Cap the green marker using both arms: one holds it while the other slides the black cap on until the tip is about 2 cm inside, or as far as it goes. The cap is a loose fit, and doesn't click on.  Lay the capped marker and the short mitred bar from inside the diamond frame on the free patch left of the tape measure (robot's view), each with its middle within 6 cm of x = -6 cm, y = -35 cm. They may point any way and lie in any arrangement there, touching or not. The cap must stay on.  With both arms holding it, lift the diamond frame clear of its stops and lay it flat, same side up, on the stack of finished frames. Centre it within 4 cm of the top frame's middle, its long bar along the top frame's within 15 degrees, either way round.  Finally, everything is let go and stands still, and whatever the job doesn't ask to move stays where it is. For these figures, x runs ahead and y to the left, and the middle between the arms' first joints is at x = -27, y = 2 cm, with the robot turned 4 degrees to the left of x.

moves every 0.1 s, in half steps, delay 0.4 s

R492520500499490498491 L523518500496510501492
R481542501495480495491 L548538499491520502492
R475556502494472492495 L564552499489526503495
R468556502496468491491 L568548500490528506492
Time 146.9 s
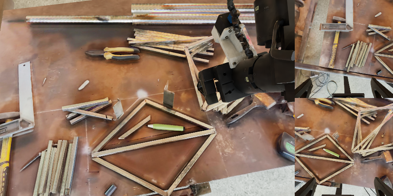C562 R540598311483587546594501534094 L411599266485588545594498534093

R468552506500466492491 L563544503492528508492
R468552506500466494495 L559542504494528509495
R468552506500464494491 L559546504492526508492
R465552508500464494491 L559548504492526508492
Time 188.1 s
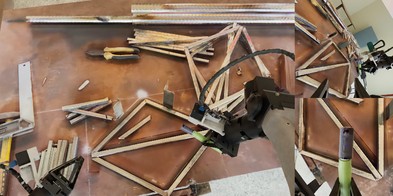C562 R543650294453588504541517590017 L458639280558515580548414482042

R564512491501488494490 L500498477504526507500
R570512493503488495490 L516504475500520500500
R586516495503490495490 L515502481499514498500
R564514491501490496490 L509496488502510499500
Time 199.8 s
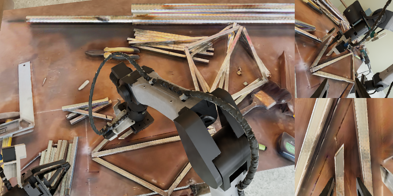C562 R489671312486599490439499579037 L451639277570519569554422467042

R511514488 L502488499
R511514488 L503488497
R511514488 L503488497
R511514488 L502488499
R509510490 L503488497
R508510492 L503488497
R508510492 L502488499
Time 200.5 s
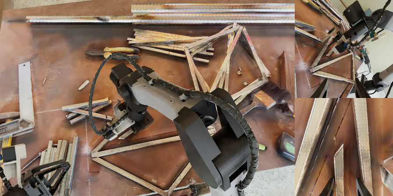C562 R489671312486599490439500579037 L451639277570519569554422467042

R508510492 L503488497
R508510492 L502488499
R508510492 L500488498
R508510492 L502488499
R508510492 L502488499
R508510492 L503488497
R508510492 L500488498
R508512492 L500488498
R509516490 L503488497
R507516489 L503488497
R507518489 L503488497
R508518492497500497463 L503488497
R508518492497500497463 L503488497
R507512496499500498485 L502488499
R505510495499498498489 L500490498
R505510495499498498489 L500494500
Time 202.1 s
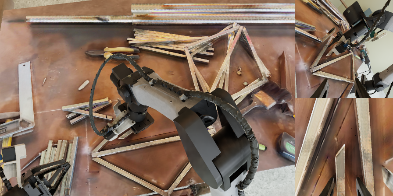C562 R489671312486599489439500579026 L451639277570519569554422467042

R505510495499498498489 L498496501
R505498495 L498496501
R507488496 L498496501
R507462496 L498496501
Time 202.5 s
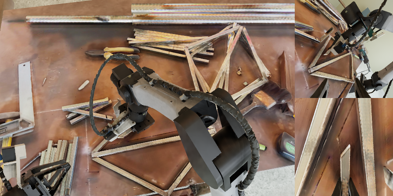C562 R490671311486598489439500579012 L452638276571517568553423465042

R507436496 L498496501
R505400497 L498496501
R499368506 L498496501
R524380487506510501490 L498496501
R552402464504522501490 L498496501
R569432447502526500490 L498498501
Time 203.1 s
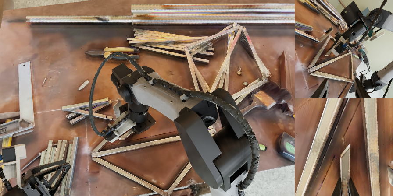C562 R491669310489598486439504579012 L452637276571517568552422465042

R580454454500532498490
R581466465502536500490
R572470475504534501490
R573472481508534502490
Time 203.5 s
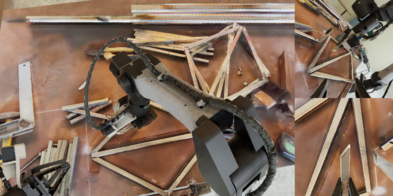C562 R495655307487598488444502583012 L452637277571517568552423465042

R573476489510534502490
R570480491510532502490
R575484496510532502490
R577486497512532503490
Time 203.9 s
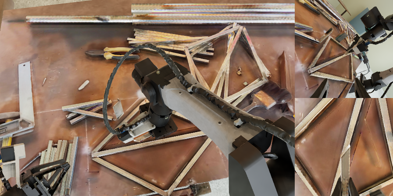C562 R506654301487598487457506590012 L452637277571517568553423465042

R575486498512530503490
R575488496512530503490
R577488499512528501490
R573490496510526500490
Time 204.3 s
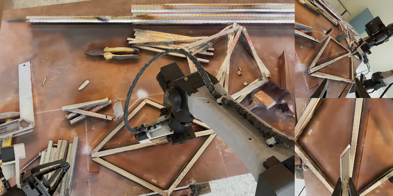C562 R519654297486598490474506596012 L452637277571517568553423464042

R575490496510526500490
R578492493510526500490
R576492492511524499490
R578492493511522499490
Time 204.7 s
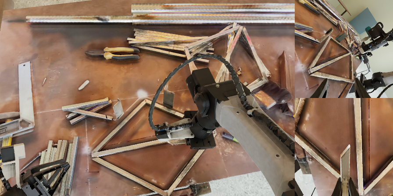C562 R532655295484598493493506600012 L452637277571517568553423464042

R580492493511522499490
R576492492509522498490
R577494490509520498490
R579494489509520496490
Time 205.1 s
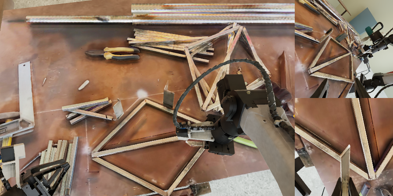C562 R546656293482598497513505599012 L452637277571517568553423464042

R577494488509520496490
R567510494509510496490
R555524501509500496490
R549534504507492496490
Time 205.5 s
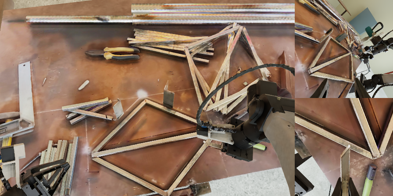C562 R558657291482598500528506596012 L452637277571517568553423464042

R539530508507490496490
R528524511508492494490
R518522511508492494490
R512520509508494494490
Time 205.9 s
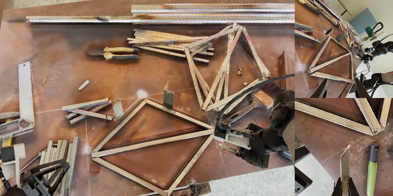C562 R568661288482598502538505592012 L452637277571517568553423464042

R513512507505496495490
R512508509505496495490
R512508509505496495490
R509508506505496495490
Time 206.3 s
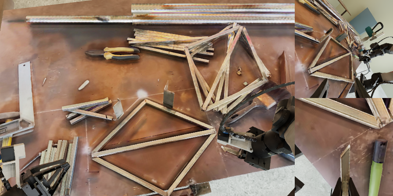C562 R570667288481598502536505593012 L452637277571517568553423464042

R509508504505498495490
R509506506505498495490
R509504506505498495490
R509502506503498495490
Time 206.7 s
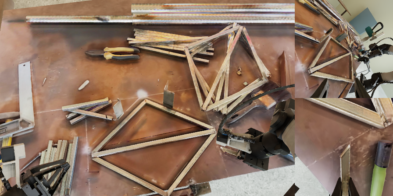C562 R571669289482598503535504594012 L452637277571517568553423464042

R509498506
R509496504
R507496504
R507494504
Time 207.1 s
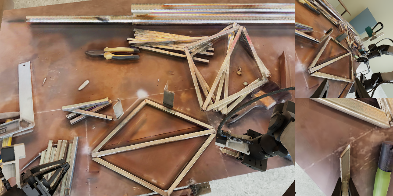C562 R571671289482598503535503594012 L452637277571517568553423464042

R508494502
R508494502
R508494502
R508494502
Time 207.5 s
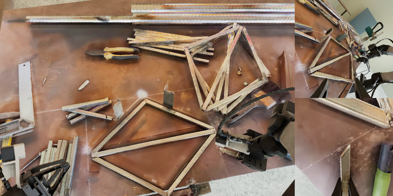C562 R571671289482598504535503594012 L452637277571517568553423464042

R508494502
R508494502
R508494502
R506494501
R505494503
R505494503
R503494503
R503494503502500499516 L511506507506512510500
R503492503502500499516 L519512513511522521500
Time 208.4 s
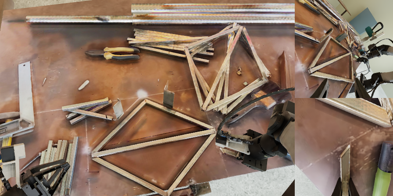C562 R571671289483598503534503594012 L452637277571517568553423464042

R503492503502500499522 L529516517517532529500
R501492502502500499509 L538522514520538534500
R501482502502500499505 L539528508522538536500
R501470502 L540532504522538536500
R501450502 L539534501521538538495
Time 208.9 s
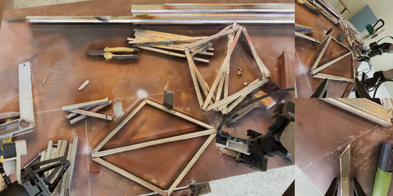C562 R572671289483598503534503594028 L452637279573519565555426460042

R501434502 L536536503519538538495
R500416500 L534538504519536540500
R496408493 L534538502517536539500
R493428488 L526534494511526530500
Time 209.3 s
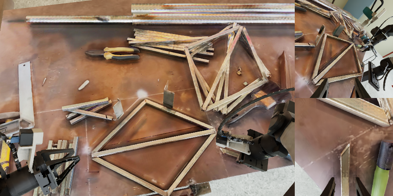C562 R572669289484599504534501594035 L458640283582525551555444439041

R490458483486546507500 L526534496511526532500
R488484481478590513500 L525536498510528533500
R491492485474628514500 L532536506514534536500
R496492493472650512500 L532538506515536539500
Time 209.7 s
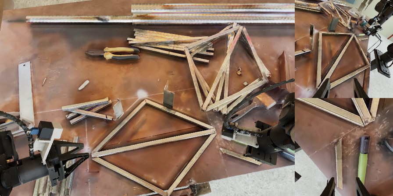C562 R573658291485599508534498594035 L462642286585533540552459425038

R499492498472660512500 L530540503515536541494
R499492498473664510500 L529542501515538541494
R500492500473666510500 L527542500515538541500
R500492500473668510500 L525546500514538543500
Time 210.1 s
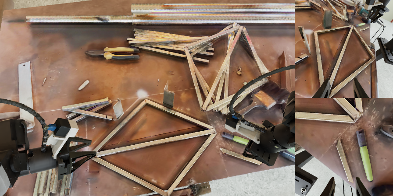C562 R572655289484599505566507575035 L466645288585542531545474414038

R501492502473670510500 L524554496508528533500
R501492502473670510500 L522560493502520525500
R478488515486634497500 L520568493498510516500
R456482528500600482500 L521570497497504512500
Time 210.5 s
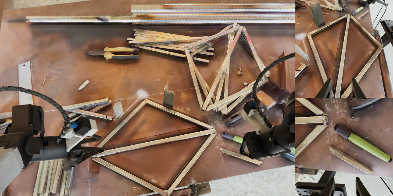C562 R572655289483598504598517508035 L471648291581554522531492405033

R437478538510570469500 L516556496496502507500
R438480540513562464500 L508542492494500507500
R451490541514562460500 L502526492495498505500
R456496543516562459500 L501520488493498504500
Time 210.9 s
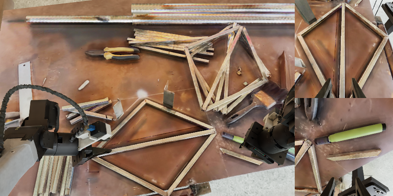C562 R570655289485599505579515440035 L475655292577562516521499402033

R458502545519560457500 L502522484491498504500
R459508548521560456500 L502522482489498503500
R462510552523558456500 L502522482489498503500
R467504558527554457500 L502522482489498503500
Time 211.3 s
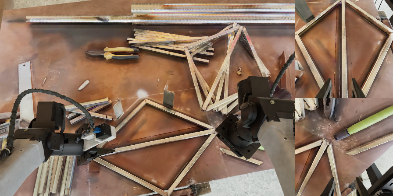C562 R556652293502600509567506426035 L476658293576562516519502402033

R476496554529546466500 L502522482489498503500
R485498544529542468500 L502522482489498503500
R489498534526536471500 L502522482489498503500
R490500531521530472500 L502522482489498503500
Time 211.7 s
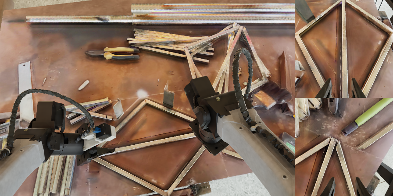C562 R546655297524597509553495415035 L476658294576562517519502402033

R494500525519526474500 L502518484489498503500
R502494517515518481500 L502512490493498502500
R507494512513518481500 L501508494
R508496510512516478500 L500506494
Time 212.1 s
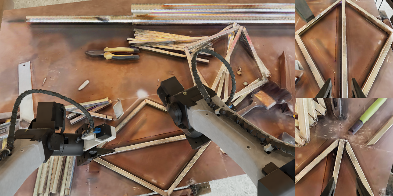C562 R541658302538592512538496408035 L476659293576563516520501402033

R506502510511516474500 L501502496
R504506509511516474500
R506502508510516476500
R508494508509512482500
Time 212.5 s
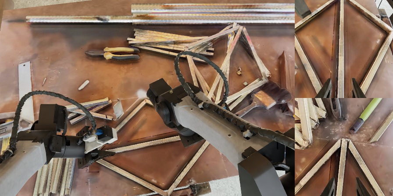C562 R539659304545588512530498405035 L476660292575564515521499402033

R510488509508508485500
R511486507507504487500
R509488504505502489500
R509490504505500489500
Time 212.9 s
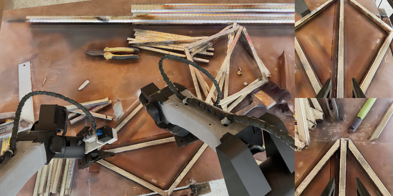C562 R538662304553584510523498403035 L476661292575564515521498402033

R509490504503500488500
R509490504503500488500
R509490504503500488500
R507490504503500488500
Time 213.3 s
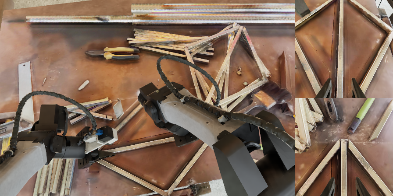C562 R538662305554584511520499402035 L476661291575564515521498402033

R507490504502500490500
R507490504502498490500
R507490504502498490500
R507490504502498490500
R507490504502498490500
R511504507502498490500 L503512503
R516518508502498490500 L506524508
R515518508502498490500 L504522507
R511526505502498492500 L502530507
R509528504502498492500 L499534504
R509526504501498494500 L499532504
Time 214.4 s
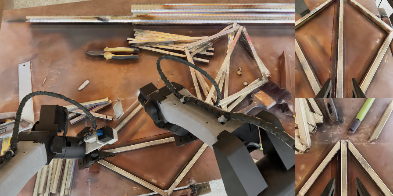C562 R539662305555583511520500402035 L476661291575564515521498402033

R509526504501498494500 L499532504
R507522504501500494500 L499528506
R507522504501500494500 L499526504
R510522502501500494500 L499526504
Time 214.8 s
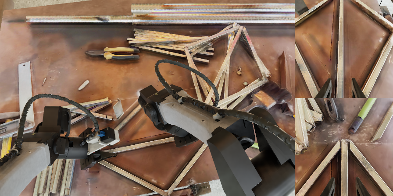C562 R539665305556582511521500402035 L477664292575564515520498402033

R510520500501500494500 L499524504
R510518500501500494500 L499522504
R510516502501500494500 L500522502
R510514502501500494500 L500518502
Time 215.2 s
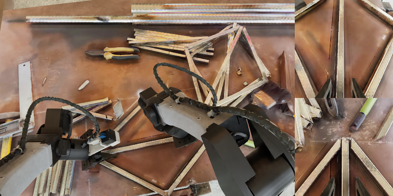C562 R539668305556582511521499402035 L477667292575564515521499402033

R510510500501500494500 L500516502
R510508500501500494500 L500512502
R511506499501500494500 L500512500
R511506499501500494500 L498512500
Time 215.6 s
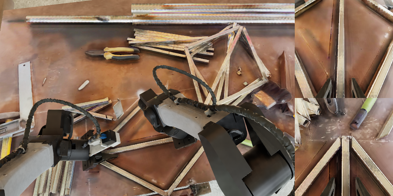C562 R539670306556582512521500402035 L477669292575564515521499402033

R511504499501500494500 L498512500
R510504500501500494500 L498512500
R510504500501500494500 L500512500
R510504500501500494500 L500512500
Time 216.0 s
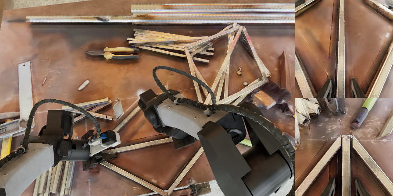C562 R539670306555582512521500402035 L477669292575564515521499402033

R510504500501500494500 L500510500
R510504500500500494500 L500506500
R510504500500500494500 L500506500
R508502500 L500506500
R506500500 L500506500
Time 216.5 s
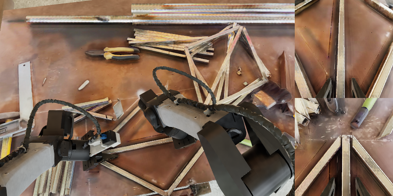C562 R539670306555582512521500402035 L477670292575564515521499402033

R504500499 L500506500
R504500499 L498506500
R504500499 L498506500
R504500499 L498506500
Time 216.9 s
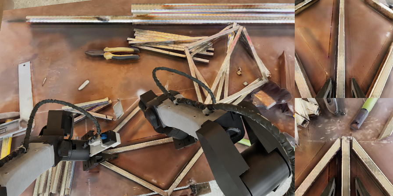C562 R539671306557582512521500402035 L477670292575564515521499402033

R504500499 L498506500
R504500499 L498506500
R504502499 L498506500
L496506499
L496506499
L496506499
L496506499
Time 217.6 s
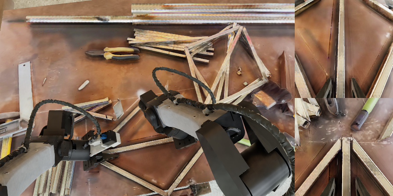C562 R540670306557581512521500402035 L477670292576563515520499402033

R500500500500500500465 L496506499498500501467
R500500500500500500465 L496506499498500501467
R500500500500500500486 L498500500498500501487
R499500496498500500489 L499500498498500501489
R499500496498500500489 L497500495498500501489
